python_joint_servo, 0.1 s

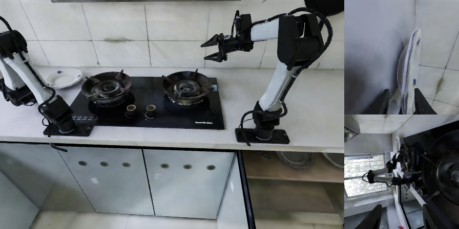R joints 14 82 57 -20 -64 48, 291 -173 598, 10 95 -31, -1 -31 -95, 56. L joints 67 109 33 27 66 -42, 264 632 403, 95 -11 -31, 30 -6 95, 35. Camera -583 -101 997, 75 7 -66, 7 -100 -3
right.servo_j([0.243, 1.426, 1.002, -0.342, -1.110, 0.844])
right.gripper.move(0.056)
left.servo_j([1.175, 1.907, 0.575, 0.467, 1.156, -0.725])
left.gripper.move(0.035)

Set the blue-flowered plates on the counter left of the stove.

left.servo_j([1.325, 1.786, 0.614, 0.027, 1.245, -0.496])
left.gripper.move(0.036)
